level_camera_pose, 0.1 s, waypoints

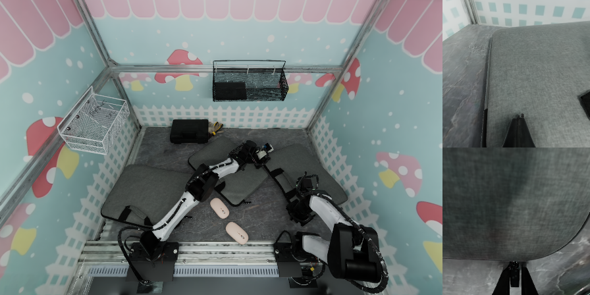R 359 878 281, -1 100 -1, 50 0 -86, 8. L 285 854 609, 88 38 28, 30 3 -95, 0. Camera 896, 2 78 63, 100 -2 0
R590720320499600499550500414008 L571713402588538528530503405000

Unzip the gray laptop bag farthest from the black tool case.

R589720323498600498550499413004 L570721401585544529532499405000
